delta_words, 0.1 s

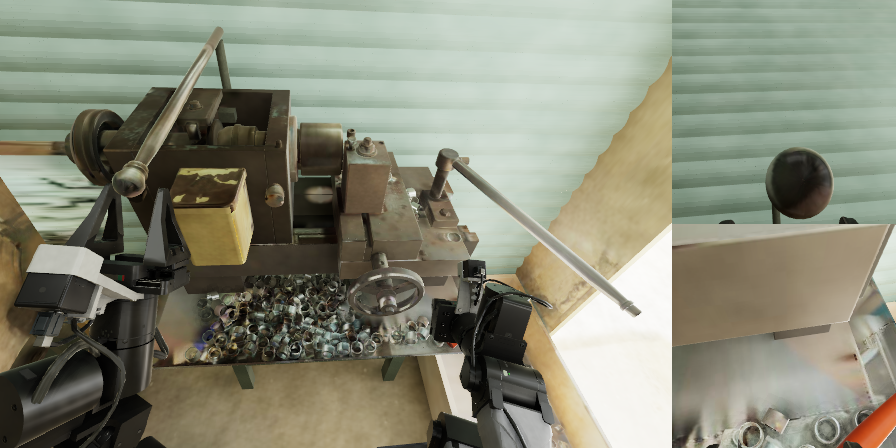R 251 550 337, 6 58 82, 100 1 -8, 56. L -193 228 254, 6 -71 70, 100 7 -1, 48. Camera 716, 4 71 71, 100 -5 0

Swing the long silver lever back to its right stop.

R up 2 near 6 tipnear 3 ccw 1 open 1 L right 5 down 29 away 9 tipnear 5 open 1
